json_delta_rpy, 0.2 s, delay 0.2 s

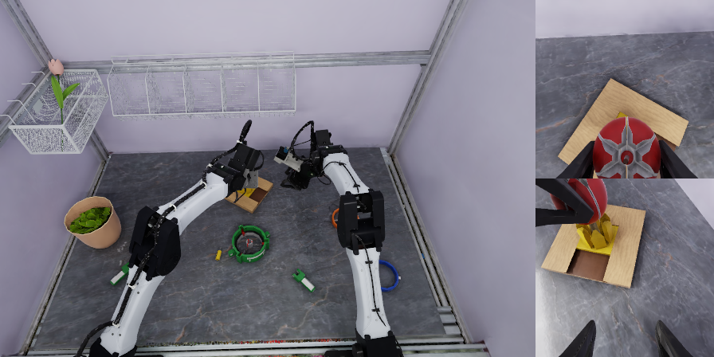R 552 -134 71, 24 66 -71, 94 -35 -1, 54. L 550 8 94, 68 -4 -73, -5 -100 0, 55. Camera -106 -60 888, 63 -1 -78, -2 -100 -1

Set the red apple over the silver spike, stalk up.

{"right": {"grip": 0.57}, "left": {"position": {"x": 0.3, "y": 0.0, "z": -4.0}, "grip": 0.47}}
